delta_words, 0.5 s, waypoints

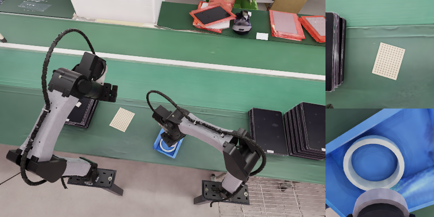R 64 845 308, 0 100 4, 81 -3 59, 51. L -224 626 423, 4 89 46, 99 2 -12, 93. Camera 931, 2 87 49, 100 -2 0

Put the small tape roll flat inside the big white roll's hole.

R left 18 up 2 away 5 tipaway 1 cw 1 close 42 L right 0
